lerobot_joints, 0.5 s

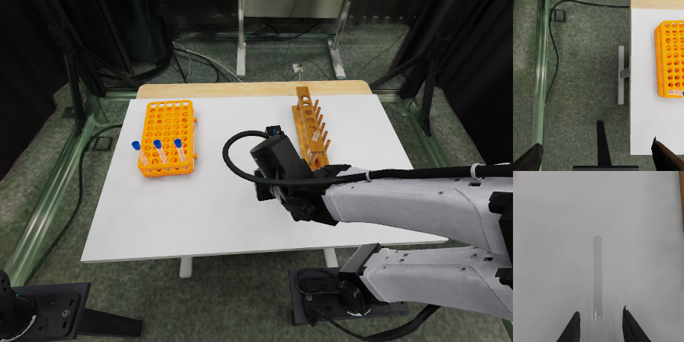R joints 40 71 23 -3 21 24, 260 -170 45, 68 11 -72, 15 -99 -1, 33. L joints 12 77 98 -85 7 10, 271 353 295, 44 -2 -90, 1 -100 3, 92. Camera -68 -100 551, 56 -6 -83, -7 -100 3
{"right_j1.pos": 39.8, "right_j2.pos": 70.8, "right_j3.pos": 23.1, "right_j4.pos": -3.3, "right_j5.pos": 21.2, "right_j6.pos": 24.1, "right_grip.pos": 36, "left_j1.pos": 12.3, "left_j2.pos": 77.5, "left_j3.pos": 97.5, "left_j4.pos": -85.3, "left_j5.pos": 6.8, "left_j6.pos": 10.3, "left_grip.pos": 100}

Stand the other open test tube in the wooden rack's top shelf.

{"right_j1.pos": 39.0, "right_j2.pos": 77.7, "right_j3.pos": 21.9, "right_j4.pos": 3.9, "right_j5.pos": 20.1, "right_j6.pos": 23.3, "right_grip.pos": 37, "left_j1.pos": 12.3, "left_j2.pos": 77.5, "left_j3.pos": 97.5, "left_j4.pos": -85.3, "left_j5.pos": 6.8, "left_j6.pos": 10.3, "left_grip.pos": 100}
